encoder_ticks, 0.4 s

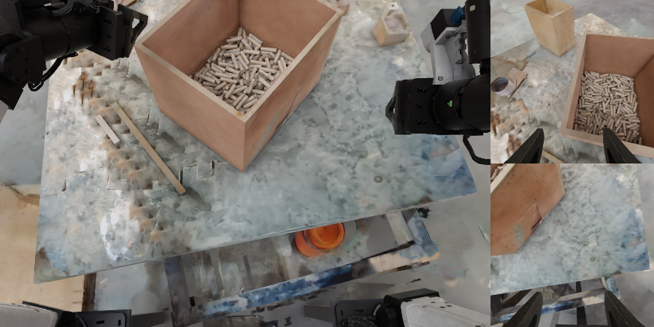R joints 7 80 100 -83 3 7, 292 -271 314, 46 1 -89, 0 -100 -2, 60. L joints -15 95 98 -36 11 9, 458 147 336, 75 -39 -53, -48 -88 -3, 57. Camera 45 -10 741, 37 -4 -93, -4 -100 2
2131,2956,3181,1107,2077,2129,60,1877,3124,3158,1637,2172,2151,57

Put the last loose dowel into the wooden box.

2131,2956,3181,1107,2077,2129,60,1994,3084,3112,1603,2310,2246,70
